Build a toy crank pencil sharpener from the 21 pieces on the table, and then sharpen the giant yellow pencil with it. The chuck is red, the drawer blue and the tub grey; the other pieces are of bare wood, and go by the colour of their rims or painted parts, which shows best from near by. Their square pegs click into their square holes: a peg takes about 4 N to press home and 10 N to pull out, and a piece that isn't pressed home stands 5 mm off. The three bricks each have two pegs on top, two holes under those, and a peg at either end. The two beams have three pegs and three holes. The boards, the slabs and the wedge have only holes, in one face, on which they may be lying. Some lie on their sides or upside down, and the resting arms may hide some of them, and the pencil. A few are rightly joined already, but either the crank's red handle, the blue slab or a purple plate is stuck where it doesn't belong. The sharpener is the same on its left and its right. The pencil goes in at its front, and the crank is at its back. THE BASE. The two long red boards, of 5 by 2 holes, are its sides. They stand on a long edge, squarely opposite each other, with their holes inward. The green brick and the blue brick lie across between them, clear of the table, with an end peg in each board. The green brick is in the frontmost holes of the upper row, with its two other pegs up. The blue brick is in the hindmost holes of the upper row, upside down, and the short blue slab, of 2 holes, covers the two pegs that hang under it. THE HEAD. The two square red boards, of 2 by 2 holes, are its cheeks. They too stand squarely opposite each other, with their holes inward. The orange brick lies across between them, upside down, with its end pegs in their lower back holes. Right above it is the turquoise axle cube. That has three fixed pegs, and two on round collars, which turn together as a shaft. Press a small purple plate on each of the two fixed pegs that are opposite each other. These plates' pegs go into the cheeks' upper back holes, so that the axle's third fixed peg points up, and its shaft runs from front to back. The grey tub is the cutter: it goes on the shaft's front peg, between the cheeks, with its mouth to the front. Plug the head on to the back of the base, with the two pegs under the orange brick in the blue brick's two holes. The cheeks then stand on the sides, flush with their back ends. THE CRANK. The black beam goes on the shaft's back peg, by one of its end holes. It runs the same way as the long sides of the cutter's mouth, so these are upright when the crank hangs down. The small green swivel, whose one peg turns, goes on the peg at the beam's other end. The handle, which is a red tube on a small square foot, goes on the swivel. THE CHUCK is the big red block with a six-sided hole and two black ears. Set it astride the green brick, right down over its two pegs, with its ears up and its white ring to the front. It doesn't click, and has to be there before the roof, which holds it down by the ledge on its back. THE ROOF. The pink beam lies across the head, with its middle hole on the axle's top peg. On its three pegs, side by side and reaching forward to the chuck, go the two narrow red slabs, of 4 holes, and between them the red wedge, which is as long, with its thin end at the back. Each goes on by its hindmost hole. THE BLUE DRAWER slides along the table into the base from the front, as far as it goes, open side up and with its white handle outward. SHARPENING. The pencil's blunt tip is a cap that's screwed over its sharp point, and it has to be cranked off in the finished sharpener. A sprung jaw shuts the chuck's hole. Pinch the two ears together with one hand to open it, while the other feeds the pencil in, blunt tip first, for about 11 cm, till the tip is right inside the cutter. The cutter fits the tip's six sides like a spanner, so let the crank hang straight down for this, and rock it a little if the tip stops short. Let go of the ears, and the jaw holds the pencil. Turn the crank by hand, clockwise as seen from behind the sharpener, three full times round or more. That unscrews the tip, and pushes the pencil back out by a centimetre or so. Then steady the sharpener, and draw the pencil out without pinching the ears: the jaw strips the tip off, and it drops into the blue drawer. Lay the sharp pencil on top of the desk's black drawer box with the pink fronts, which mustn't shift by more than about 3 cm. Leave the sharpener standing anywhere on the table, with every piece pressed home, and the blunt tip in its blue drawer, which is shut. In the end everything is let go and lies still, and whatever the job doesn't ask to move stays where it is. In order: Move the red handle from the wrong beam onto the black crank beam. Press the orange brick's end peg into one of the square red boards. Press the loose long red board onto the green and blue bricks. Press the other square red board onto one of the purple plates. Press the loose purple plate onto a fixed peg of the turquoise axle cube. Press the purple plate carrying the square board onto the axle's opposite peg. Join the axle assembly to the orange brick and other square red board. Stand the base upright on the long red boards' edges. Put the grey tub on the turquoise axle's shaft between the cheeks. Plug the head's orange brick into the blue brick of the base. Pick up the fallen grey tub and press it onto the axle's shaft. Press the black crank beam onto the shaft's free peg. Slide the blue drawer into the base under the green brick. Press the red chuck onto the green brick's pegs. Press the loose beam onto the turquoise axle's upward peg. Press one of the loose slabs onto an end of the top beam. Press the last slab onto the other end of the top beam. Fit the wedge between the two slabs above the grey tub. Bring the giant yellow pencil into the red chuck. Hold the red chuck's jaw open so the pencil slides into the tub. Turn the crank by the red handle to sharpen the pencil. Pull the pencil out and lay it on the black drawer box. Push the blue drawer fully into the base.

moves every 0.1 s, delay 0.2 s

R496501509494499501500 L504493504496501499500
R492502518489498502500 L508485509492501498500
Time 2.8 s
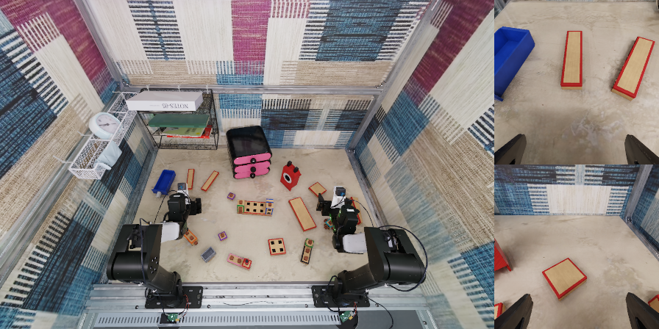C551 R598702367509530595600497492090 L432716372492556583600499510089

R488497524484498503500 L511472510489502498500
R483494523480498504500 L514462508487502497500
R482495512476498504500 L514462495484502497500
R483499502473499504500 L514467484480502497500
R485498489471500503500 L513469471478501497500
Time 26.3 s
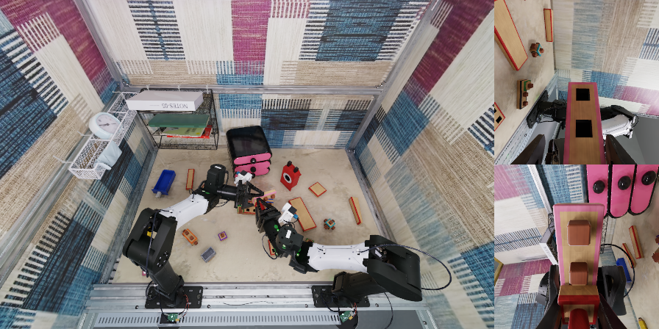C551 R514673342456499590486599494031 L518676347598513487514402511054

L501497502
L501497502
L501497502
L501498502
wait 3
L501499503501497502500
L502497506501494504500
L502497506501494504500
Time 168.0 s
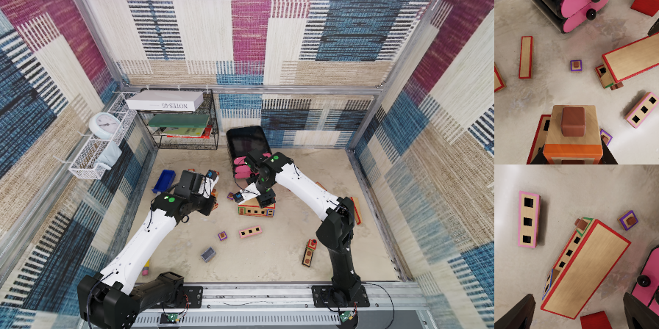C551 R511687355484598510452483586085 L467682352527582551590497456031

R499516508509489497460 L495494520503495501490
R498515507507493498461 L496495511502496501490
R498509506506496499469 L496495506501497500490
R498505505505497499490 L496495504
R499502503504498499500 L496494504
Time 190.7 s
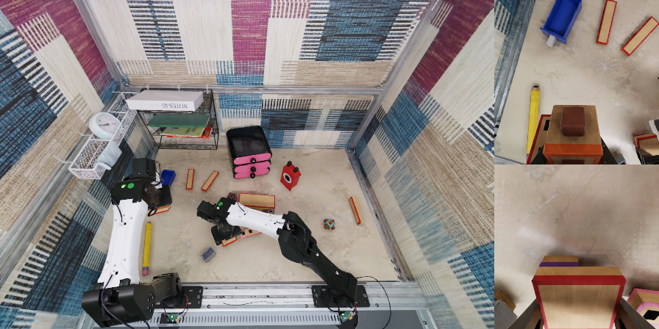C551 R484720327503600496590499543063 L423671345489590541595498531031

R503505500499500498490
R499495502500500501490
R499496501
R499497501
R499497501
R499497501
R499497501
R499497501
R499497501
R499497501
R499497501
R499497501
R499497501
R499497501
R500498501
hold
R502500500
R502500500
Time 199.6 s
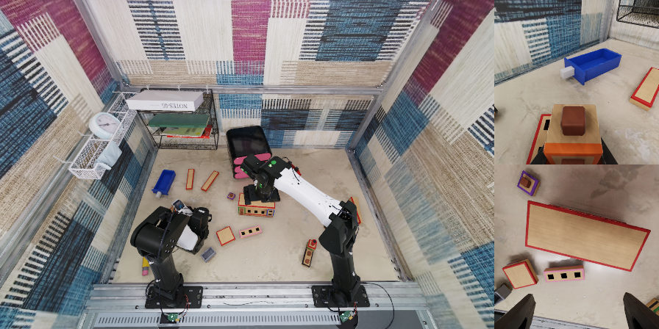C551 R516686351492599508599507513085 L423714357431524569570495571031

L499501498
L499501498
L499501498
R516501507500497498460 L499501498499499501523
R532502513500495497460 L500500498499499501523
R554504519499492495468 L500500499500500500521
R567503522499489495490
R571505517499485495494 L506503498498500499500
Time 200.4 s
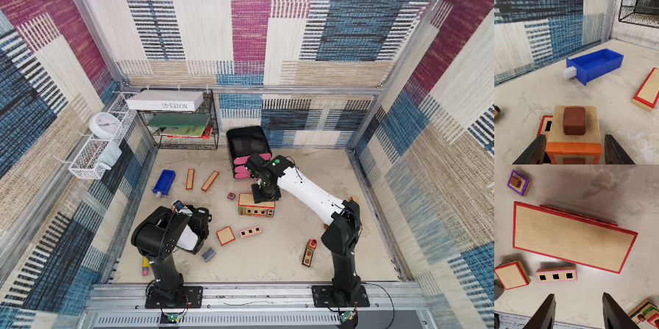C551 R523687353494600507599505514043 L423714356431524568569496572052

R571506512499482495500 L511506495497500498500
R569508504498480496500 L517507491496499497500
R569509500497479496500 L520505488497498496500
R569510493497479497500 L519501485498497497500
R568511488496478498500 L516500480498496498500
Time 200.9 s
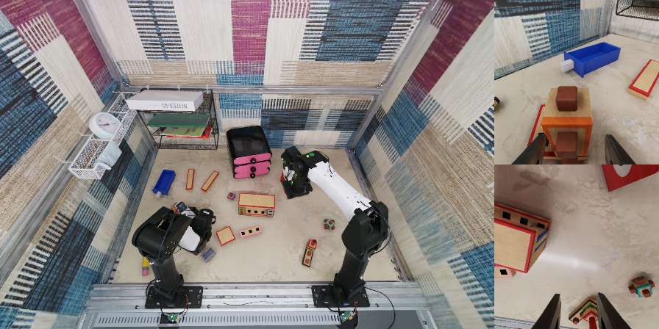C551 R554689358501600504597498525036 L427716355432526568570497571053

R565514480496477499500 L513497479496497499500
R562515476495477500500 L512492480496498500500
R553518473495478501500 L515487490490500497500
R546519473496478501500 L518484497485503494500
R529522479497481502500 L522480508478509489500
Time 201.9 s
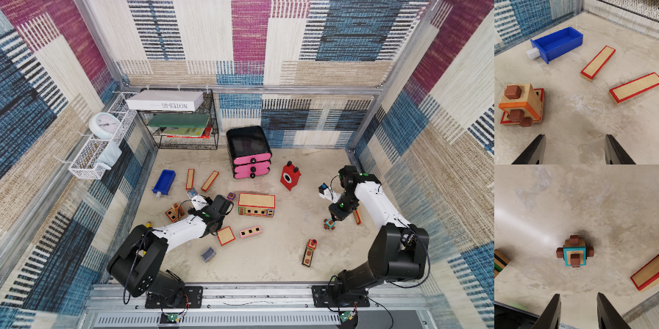C551 R597701342506600496583498556036 L446702359450552569578492563053

R495503502500499503500 L537452513489547489500
R495503500499499503500 L541448511496550491500
R495503498498499503500 L545461507503552496500
R495503498498499503500 L547471508509553499500
R495503498498500503500 L546501506512546501500
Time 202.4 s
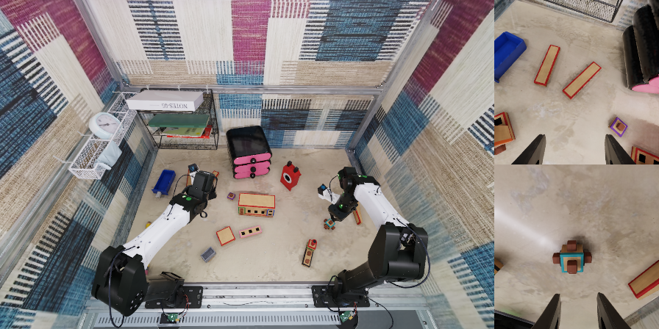C551 R597703343506600498581496558036 L456685369491566574596485525053

R495503497498500503500 L543525504514538503500
R495503497498500503500 L536543496513529503500
R495503497497500503500 L532545494514523503500
R495503497498500503500 L528539492516520501500
R495503497498500503500 L526534491517518501500
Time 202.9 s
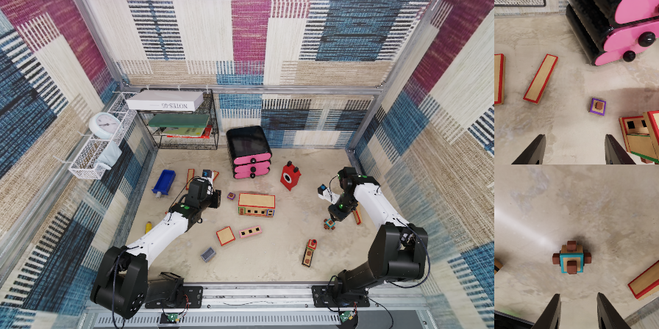C551 R597703343506600498581496558035 L467697368521563575598489481053

R495503497498500503500 L524524500517514499500
R495502498498500503500 L525516508516512498500
R495502498498500503500 L524503521515509496500
R495502498498500503500 L522495527513507495500
R496502498498500503500 L520489526511506495500
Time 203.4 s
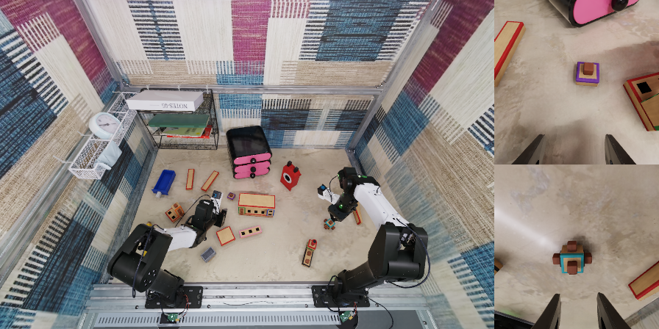C551 R597703343506600498581496558035 L472720363529560574594496466053

R496502498498500503500 L519487524509505495500
R496502498498500502500 L516484518508505496500
R496502498498500502500 L513486512506505496500
R496502498498500502500 L512488507504505497500
R496502498498500502500 L511490506503505497500
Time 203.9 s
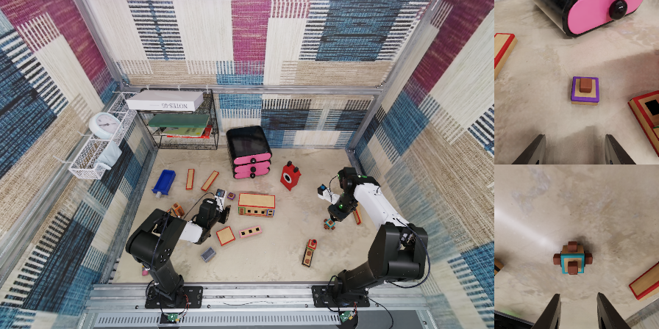C551 R597703343505600498581497558035 L475722369531554578593497464053

R496502498498500502500 L511491505503504497500
R496502498498500502500 L510491504503504497500
R497502498 L510491504503504497500
R498502498 L509492504502504497500
R499502498 L509492504502504497500
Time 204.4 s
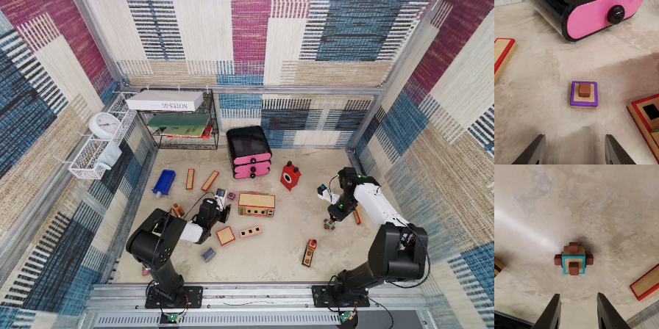C551 R596704343504600498581497558035 L476721370532553579593498464053

R499502498 L509493503502504498500
R500502498 L509493503502504498500
L509493503502504498500
L509493503502504498500
L509493503502504498500
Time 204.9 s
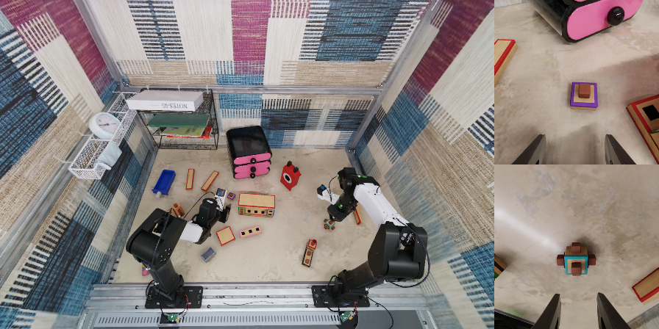C551 R596704343503600497581499558035 L476721370532553579593498464053

L509493504502504498500
L507494503501503498500
L504496502
L502499500
hold
hold
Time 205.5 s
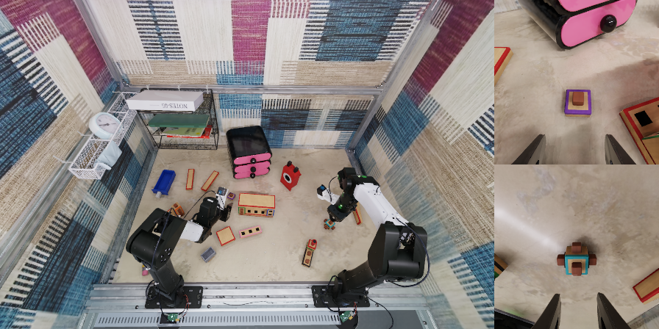C551 R596704343503600497581499558035 L478719371535551579592497461053

hold
R500507500 L504502507500502499500
R500515500500500501500 L506505513500503500500
R500522501 L508508518
R500524504 L508510518
R500521508504500500500 L507509517
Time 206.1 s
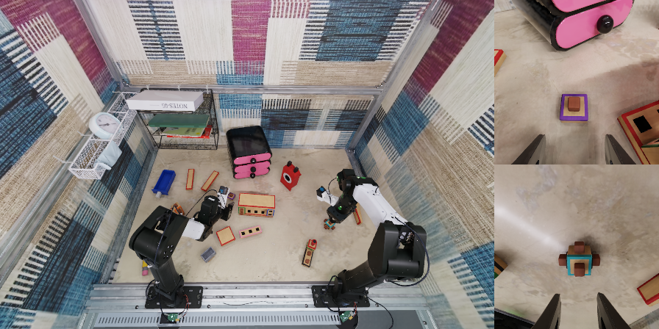C551 R595707341503600495581501558035 L480720373537551577591496459053

R501519510505500500500 L506507515
R501514511505500500500 L504504512
R501512511505500500500 L503502510
R501507510504500500500 L501501507
R501503508504500500500 L500501504
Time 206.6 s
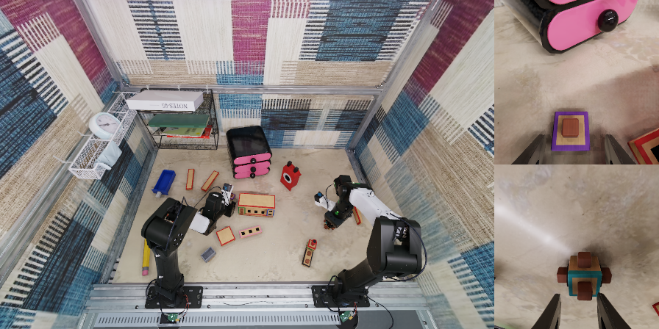C551 R595715340503600494581502558035 L483724378538552577591496458053

R500501507503500500500 L499501501
R500500506
R500500505
R500500505 L498501501
R500500505 L498501501
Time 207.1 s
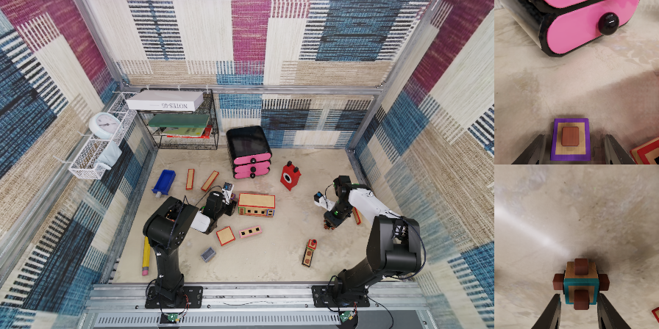C551 R595716341503600495581501558035 L484724380538551577591496458053

R500500505
R500500504
R500500503
hold
hold
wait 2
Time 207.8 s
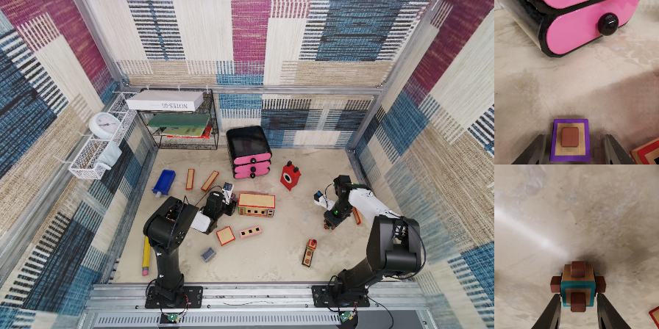C551 R595716342503600497581500558035 L484724380538551577591496458053

R500500500500500501465 L499501500500500500460
R500500500500500501465 L499501500500500500460
R500500500500500500485 L499501499499500500465
R501500500500500500488 L499501499499500500470
R501500500500500500488 L499501499499500500470
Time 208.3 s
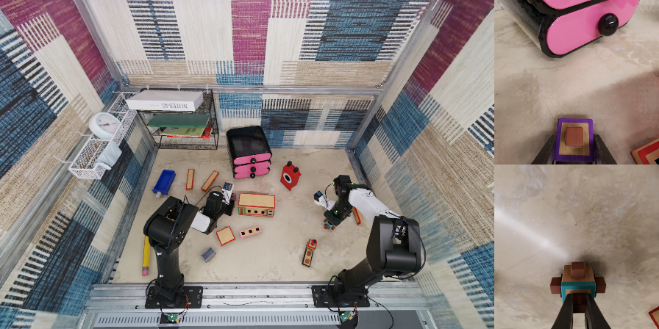C551 R595716343503600497581500558013 L484724380538551577591496458030

R501500500500500500488 L499501499499500500470
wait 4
R500490500 L496493504
R500480500 L492484509
R494465506503499503490 L482467515
R488452512506499505490 L476451518499501501490
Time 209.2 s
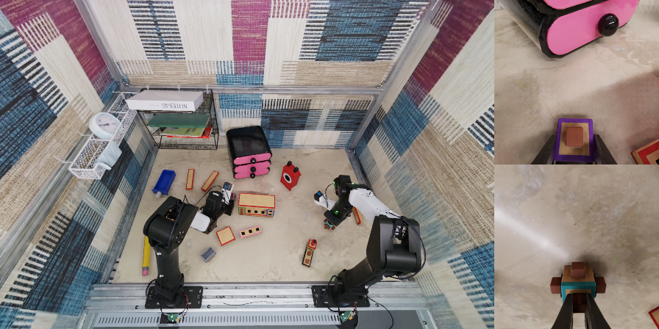C551 R596716342503600496581500558013 L483724380538551577590496458030

R473441520511497511490 L469452505493504501490
R459436523515495515490 L465465489485508502490
R440444526519492523490 L486483465475505502490
R427454528522490528490 L509492450468501502490
R418463526523487533490 L531487436467496503490
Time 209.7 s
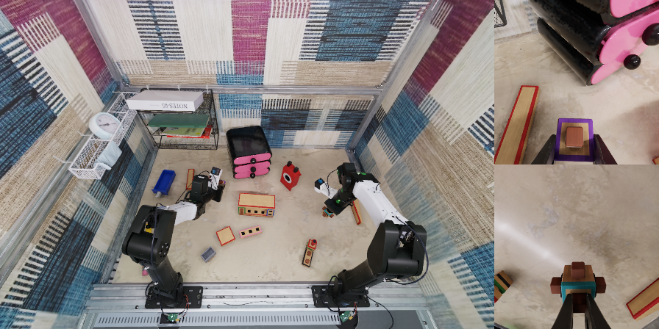C551 R589699351493599509579500561013 L470707387536554576591495460030

R413464528526485536490 L533479430468489505490
R409462521526481539490 L519470424472481509490
R408456515527478541490 L505465421476476513490
R410451504527475542490 L489461419483473516490
R413447494527472542490 L478456421490472518490
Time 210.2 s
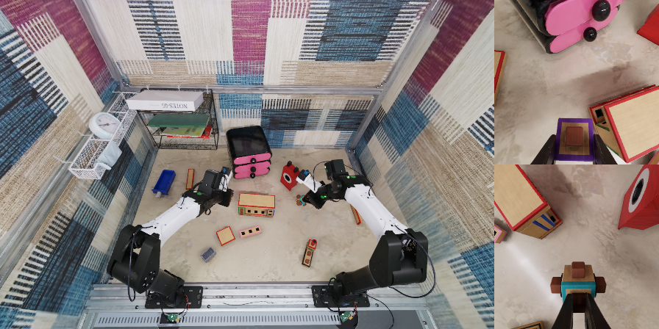C551 R561691358455586526565511575013 L483696366533577555592486464030

R422453482526470540490 L477449434503472516490
R429459475525469538490 L480442448514473513490
R446475473522473532490 L505450479524476502490
R459486475519477527490 L526458506531479493490
R472488480516482521490 L542470522532482485490
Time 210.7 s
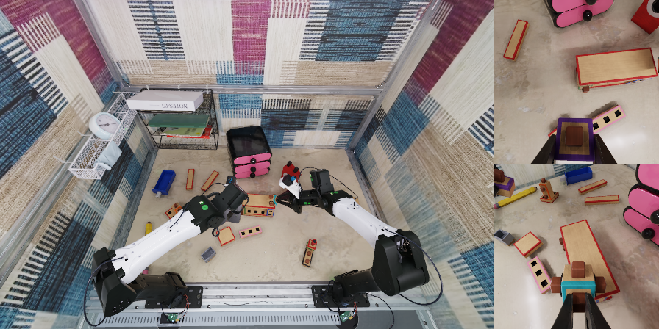C551 R535686354419555522535514593013 L487678341514582556598496482030

R478489483514485517490 L555474528533485480490
R482476488512489513490 L549481523528488479490
R484467491511492510490 L538487516523489481490
R487463495509495507490 L521496511516491486490
R489461497508497506490 L511503507511492491490
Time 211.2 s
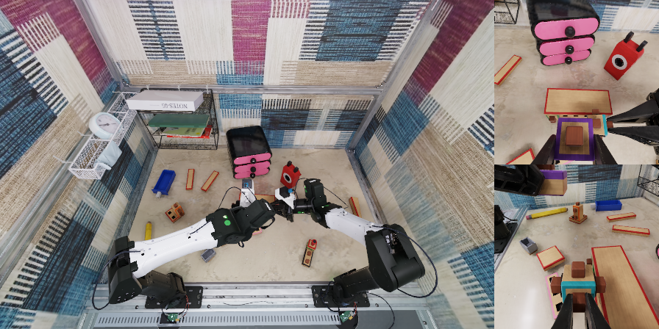C551 R524687345406533509512506599013 L506669343516556581598484492030

R492463499507498505490 L503503505507494495490
R493470499506498504490 L500500503505495497490
R495479498504498503490 L499497501504496498490
R495483498503498503490 L497498500504496499490
R496487498503498503490 L496500499503497500490
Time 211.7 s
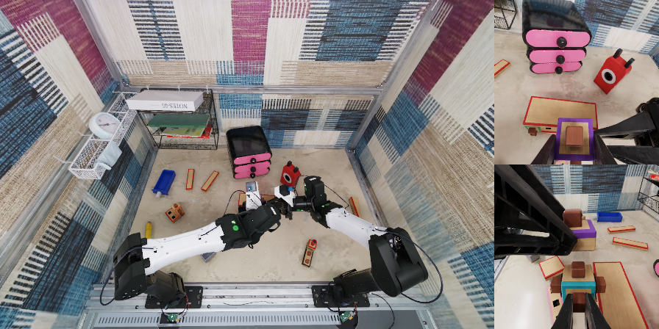C551 R522681345405529509510502599013 L511670345517548586597475495030

R497491499503498502490 L496500499503497500490
R497491499503498502490 L496501499503497501490
R497491499503499502490 L496500499503497501490
R497491499503499502490 L496500498502497501490
R497491499503499502490 L496501498502497501490
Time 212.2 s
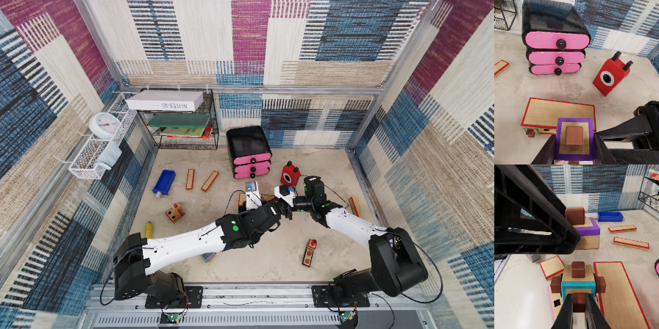C551 R522681345405529508510503599013 L512670345517546587596474495030

R497491499503499502490 L496501498502497501490
R497491499503499502490 L496501498502497501490
R497491499503499502490 L496501498502497501490
R497491499503499502490 L496501498502497501490
R497491499503499502490 L496501498502498501490
R497491499503499502490 L496502499
R497492499503499502490 L497500500
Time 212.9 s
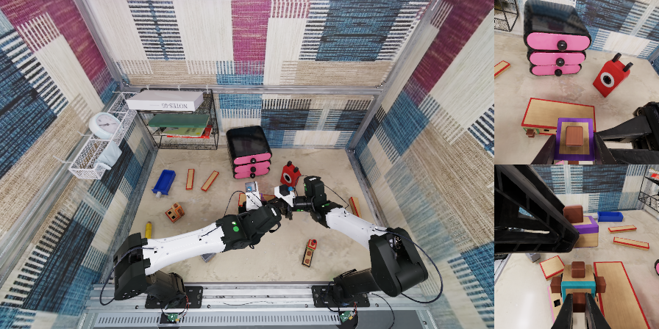C551 R522681345405529508510503599013 L511670345516545588596474496030

R497493499502499502490 L499498501
R499494500 L499497500
R499495500 L499497500
R500495500 L499497500
R500496500 L499497500
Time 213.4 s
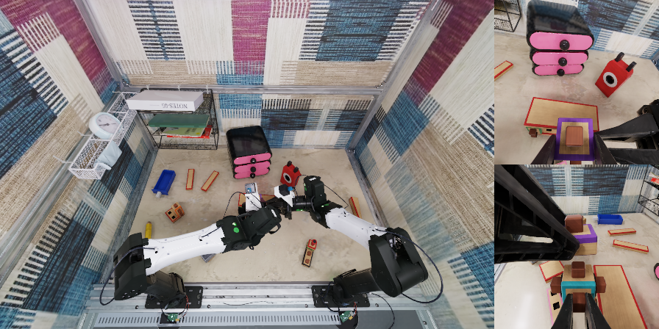C551 R521680345404528508509502600013 L511670345515545588597475497030

R500496500 L499497500
R500496500 L499498500
R500496500 L499497500
R500496500 L499498500
R500496500 L499498500
R500496500 L499498500
R500497500 L500497500
R500498501 L499497500
L499497500
L499497500
L499497500
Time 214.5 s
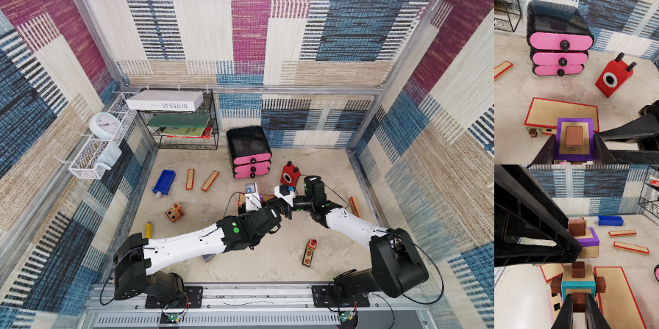C551 R521679344404527508509501600013 L511670345515545588597475497030

R499497501502499500490 L500499500
R498494502504499501490 L500500500
R497492502505498501490
R497491502506498501490
R497493502505498501490
R498497501503499500490
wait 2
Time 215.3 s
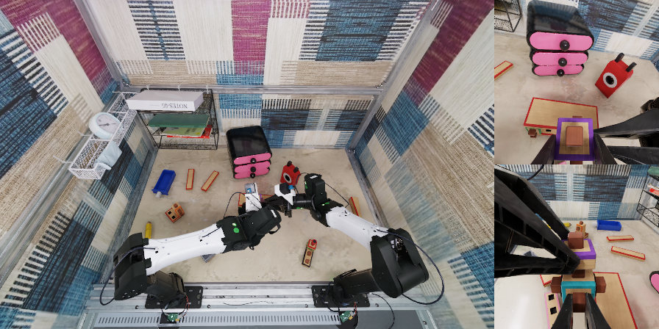C551 R521676345404526508507497600013 L511671345515545588597474497030

hold
hold
R498500500502498500490
R497500500502498500490
R498499499
R498499499
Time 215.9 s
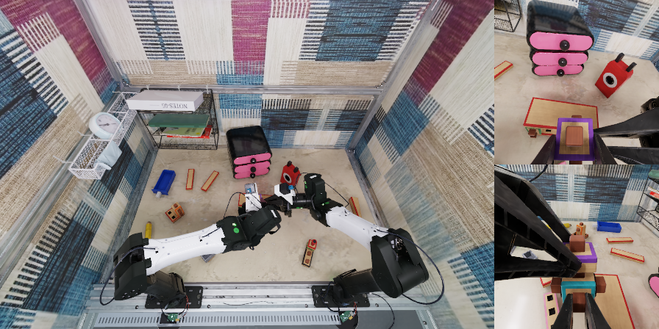C551 R520676345404525508507495600013 L511671345515545588597474497030

R498498499
R498497499
R499501499
R500503499
R500503499
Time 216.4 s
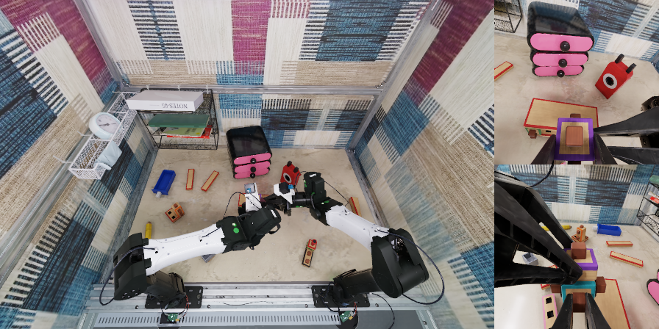C551 R520674345403525507505493600013 L511670345515544589597474497030

R500503499
R500503499
R500503499
R500503499
R500503499
R500503499
R500503499
R500503500
R500503500
R500502500
R500502500
R500502500
R500502500
R500502500
hold
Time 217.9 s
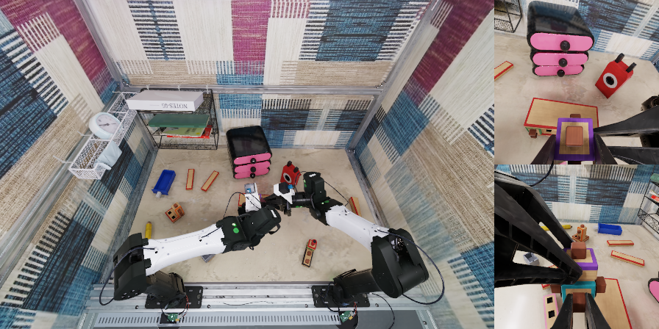C551 R520674345404525507505494600013 L510670345515545588597474497031

R499489496503497502490
R498476492507495505490
R497464488511492507490 L501519495494503504490
R496452485514490510490 L503538489489506508490
R494442482517487512490 L504558484484509513490
R493432479521485515490 L504576480480511517490
R493432480522485515490 L504574481480511517490
R493431480523485516490 L504571481480511517490
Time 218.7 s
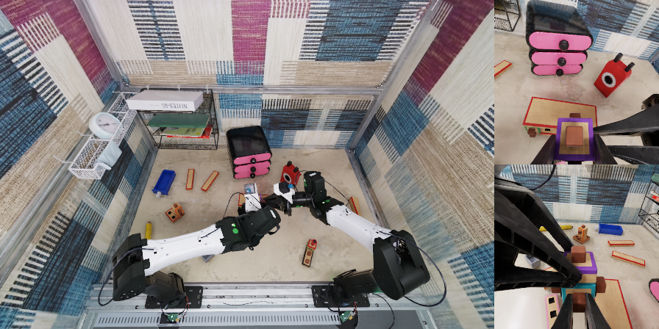C551 R520673344404526506505494600013 L511670344516545588596473496031

R493430480524485517490 L504569481480511517490
R493430480524485517490 L503568481480511517490
R494448486519489513490 L502549486486508513490
R496466492514492509490 L500530492491504509490
R498483497508496505490 L499512497496501505490
R499500502503500501490 L497494502501498501490
R499499502503500502490 L497496502
R499498502503500502490 L498497502
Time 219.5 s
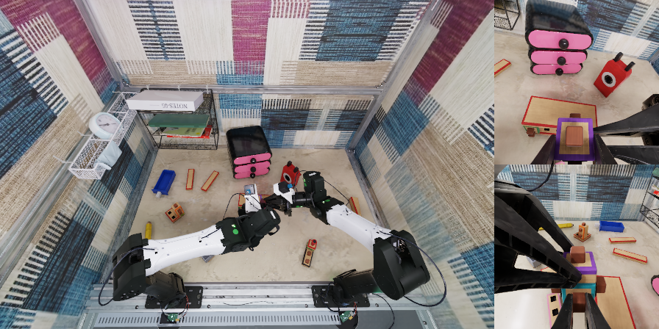C551 R520674344404528506505497600013 L511671344516544588596473496031

R499499502503500502490 L498497502
R499498501503500502490 L499499501
R499498501503499502490
R499498501503499502490
R499498501503499502490
